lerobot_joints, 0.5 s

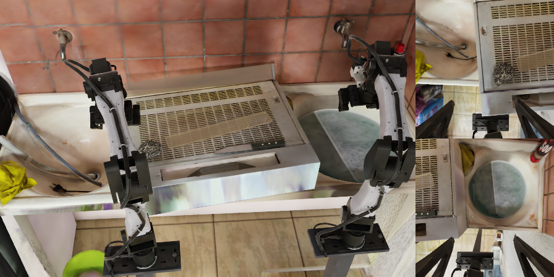R joints -12 77 98 -85 -5 -12, 271 -353 305, 46 -1 -89, 1 -100 1, 92. L joints 13 78 97 -84 6 11, 276 356 297, 44 0 -90, 1 -100 1, 92. Camera -694 178 1149, 72 -6 -69, -10 -100 -1
{"right_j1.pos": -12.5, "right_j2.pos": 76.7, "right_j3.pos": 97.8, "right_j4.pos": -84.8, "right_j5.pos": -5.1, "right_j6.pos": -12.1, "right_grip.pos": 100, "left_j1.pos": 13.0, "left_j2.pos": 78.3, "left_j3.pos": 97.4, "left_j4.pos": -84.4, "left_j5.pos": 6.2, "left_j6.pos": 11.0, "left_grip.pos": 100}

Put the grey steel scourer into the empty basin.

{"right_j1.pos": -12.5, "right_j2.pos": 76.7, "right_j3.pos": 97.8, "right_j4.pos": -84.8, "right_j5.pos": -5.1, "right_j6.pos": -12.1, "right_grip.pos": 100, "left_j1.pos": 13.0, "left_j2.pos": 81.5, "left_j3.pos": 93.6, "left_j4.pos": -82.8, "left_j5.pos": 14.5, "left_j6.pos": 33.0, "left_grip.pos": 100}
